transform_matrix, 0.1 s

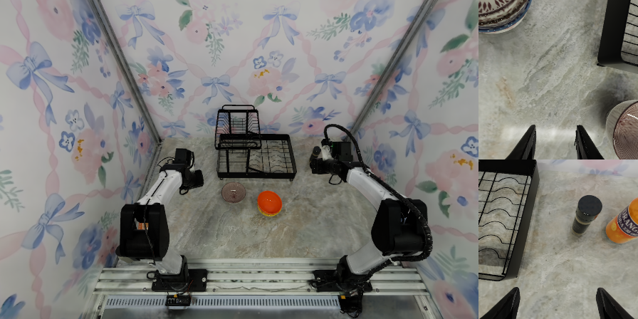R 445 -289 152, 67 6 -74, 10 -100 1, 74. L 368 275 113, 40 -14 -90, 15 -97 22, 35. Camera -119 83 882, 63 0 -78, 0 -100 0
right matrix: 0.738 0.095 0.669 0.445 0.078 -0.995 0.056 -0.289 0.671 0.010 -0.742 0.152; gripper: 0.074
left matrix: 0.904 0.146 0.403 0.368 0.219 -0.965 -0.141 0.275 0.368 0.216 -0.904 0.113; gripper: 0.035

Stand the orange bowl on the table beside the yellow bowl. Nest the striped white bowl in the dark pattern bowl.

right matrix: 0.742 0.282 0.608 0.392 0.239 -0.959 0.153 -0.225 0.626 0.032 -0.779 0.147; gripper: 0.065
left matrix: 0.883 0.171 0.438 0.353 0.244 -0.963 -0.116 0.210 0.402 0.209 -0.892 0.105; gripper: 0.040
